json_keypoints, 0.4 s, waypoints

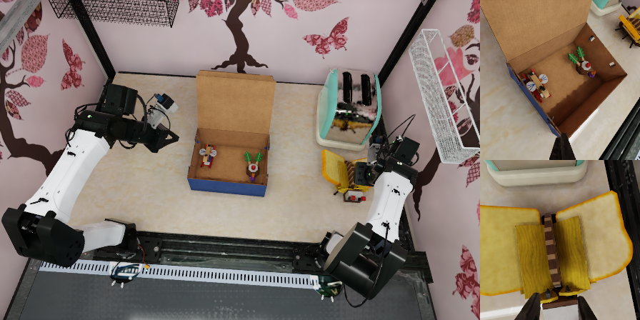R 240 -410 134, 48 -5 -87, -7 -100 2, 32. L 263 167 238, 34 -62 -70, -66 -69 28, 0. Camera -184 -35 915, 50 1 -87, 6 -100 2
{"right": {"points": [182.0, -404.2, 238.7, 241.8, -384.5, 133.4, 238.1, -436.3, 134.4]}, "left": {"points": [221.9, 241.2, 322.8, 256.6, 159.8, 241.2, 269.9, 173.6, 235.5]}}

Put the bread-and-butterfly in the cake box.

{"right": {"points": [186.2, -406.5, 226.0, 246.4, -381.5, 121.9, 245.6, -433.9, 122.1]}, "left": {"points": [222.2, 240.2, 322.7, 254.0, 155.7, 243.0, 267.6, 169.0, 236.9]}}
